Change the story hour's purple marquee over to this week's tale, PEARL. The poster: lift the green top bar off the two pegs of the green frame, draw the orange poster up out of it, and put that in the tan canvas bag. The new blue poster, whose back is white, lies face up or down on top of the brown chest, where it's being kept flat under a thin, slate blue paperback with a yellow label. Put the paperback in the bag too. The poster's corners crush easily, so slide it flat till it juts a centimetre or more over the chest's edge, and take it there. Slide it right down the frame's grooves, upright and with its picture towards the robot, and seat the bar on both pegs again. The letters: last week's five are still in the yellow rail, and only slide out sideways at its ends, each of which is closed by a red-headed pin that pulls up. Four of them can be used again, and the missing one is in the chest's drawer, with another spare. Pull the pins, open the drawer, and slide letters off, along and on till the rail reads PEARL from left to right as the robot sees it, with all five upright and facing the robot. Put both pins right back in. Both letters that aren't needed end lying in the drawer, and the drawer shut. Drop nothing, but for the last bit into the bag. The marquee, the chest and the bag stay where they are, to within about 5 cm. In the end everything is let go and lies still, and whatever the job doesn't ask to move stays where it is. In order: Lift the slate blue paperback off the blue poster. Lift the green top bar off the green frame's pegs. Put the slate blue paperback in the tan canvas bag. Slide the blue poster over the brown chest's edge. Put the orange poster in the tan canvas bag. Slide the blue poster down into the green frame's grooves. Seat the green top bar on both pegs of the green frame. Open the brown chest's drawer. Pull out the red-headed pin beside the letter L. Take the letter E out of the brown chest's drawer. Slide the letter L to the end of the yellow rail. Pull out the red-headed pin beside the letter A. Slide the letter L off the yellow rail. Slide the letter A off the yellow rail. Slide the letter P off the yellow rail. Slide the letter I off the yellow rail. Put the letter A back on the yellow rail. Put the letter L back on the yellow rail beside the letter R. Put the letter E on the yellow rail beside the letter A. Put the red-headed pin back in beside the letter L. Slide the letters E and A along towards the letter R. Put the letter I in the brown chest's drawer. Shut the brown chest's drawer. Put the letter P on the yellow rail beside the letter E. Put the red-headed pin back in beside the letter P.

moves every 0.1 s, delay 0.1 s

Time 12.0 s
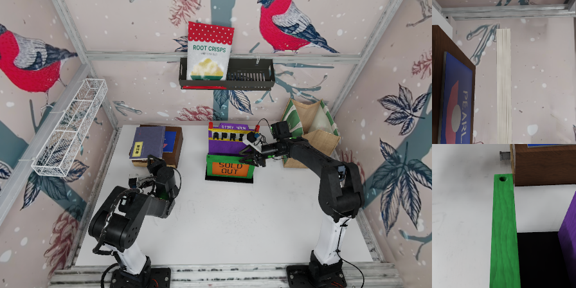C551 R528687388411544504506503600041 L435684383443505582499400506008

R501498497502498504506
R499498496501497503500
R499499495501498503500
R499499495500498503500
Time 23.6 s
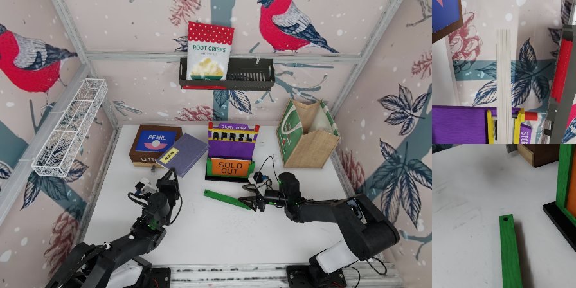C551 R529702354409533526534521592059 L464677364508504600499400504008

R508477493475507517500 L544503469498530503493
R508476494476507517500 L543501470499530503493
R507474495477507518500 L543496470500530503493
R504480497484505513500 L531496478501522502493
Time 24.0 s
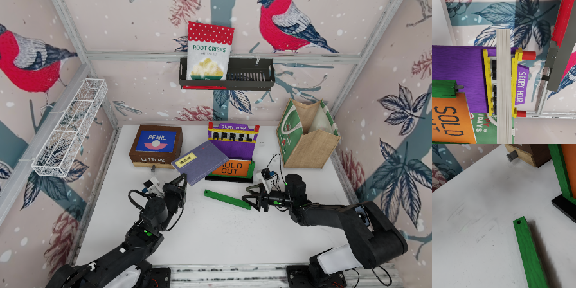C551 R532698352407527526537547580059 L476675357535505593500400506008

R505479497484505513500 L531494477502522501493
R506478497483505514500 L533493475502524501493
R509475496480507516500 L538490470503527501493
R509474496479507516500 L541487468504529500493
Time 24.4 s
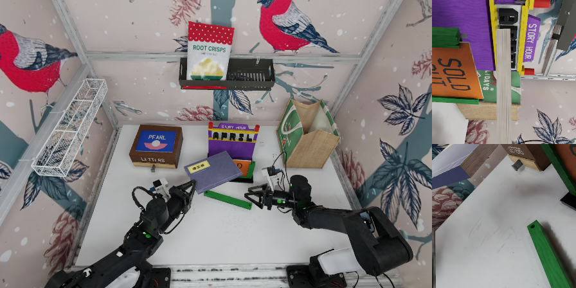C551 R534693351406521527534565568059 L486676351554509583502400509008

R509474497479508517500 L530486476504522499493
R509474498479508517500 L518485485505514499493
R509475497478508517500 L508487493505507499493
R510472500478509517500 L506490493504506499493
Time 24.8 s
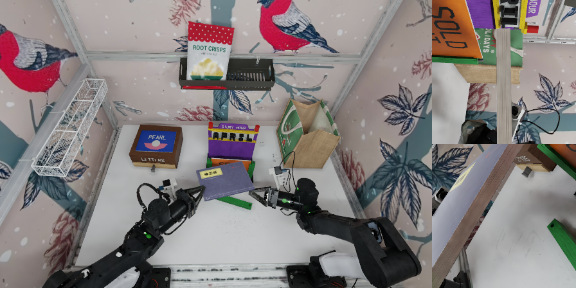C551 R536688349406515530528583549059 L493675346568509573503400509008

R510472500479510517500 L505492494504505500493
R510472500479510517500 L504494495504504500493
R511473501480510516500 L502498496503503501493
R511474503482510515500 L501502497
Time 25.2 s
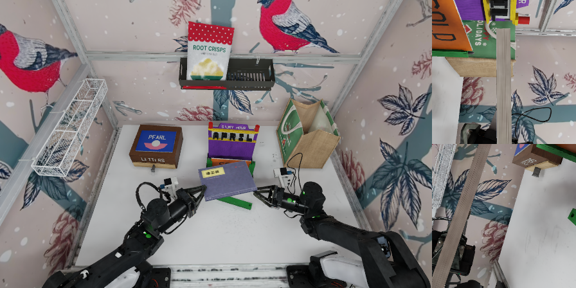C551 R538683347406510533519595525059 L494672345571505570501400505008

R509477504486509513500 L500505498
R508480504488508511500 L500509499498500503493
R507480505491508510500 L500510500497500503493
R508478505492508510500 L499511500497499503493
